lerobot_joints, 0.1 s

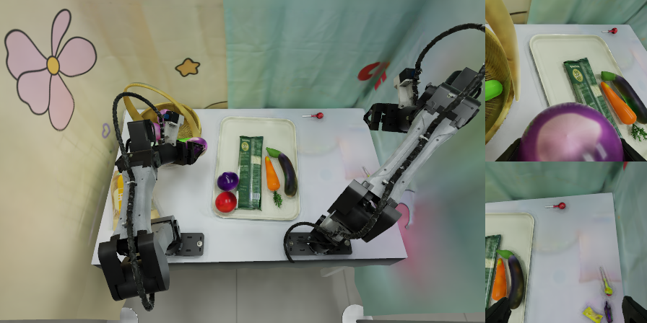R joints -44 77 98 -84 -29 -35, 251 -358 332, 61 7 -79, 0 -100 -9, 93. L joints 11 54 38 -35 43 9, 258 163 181, 58 -58 -57, -40 -81 43, 75. Camera -199 30 902, 49 -2 -87, -1 -100 2
{"right_j1.pos": -43.9, "right_j2.pos": 77.4, "right_j3.pos": 97.7, "right_j4.pos": -83.9, "right_j5.pos": -28.5, "right_j6.pos": -34.9, "right_grip.pos": 100, "left_j1.pos": 10.9, "left_j2.pos": 54.3, "left_j3.pos": 37.9, "left_j4.pos": -34.9, "left_j5.pos": 42.8, "left_j6.pos": 9.1, "left_grip.pos": 80}

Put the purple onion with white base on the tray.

{"right_j1.pos": -43.9, "right_j2.pos": 77.4, "right_j3.pos": 97.7, "right_j4.pos": -83.9, "right_j5.pos": -28.5, "right_j6.pos": -34.9, "right_grip.pos": 100, "left_j1.pos": -12.0, "left_j2.pos": 56.7, "left_j3.pos": 35.4, "left_j4.pos": -27.2, "left_j5.pos": 16.2, "left_j6.pos": -6.2, "left_grip.pos": 73}
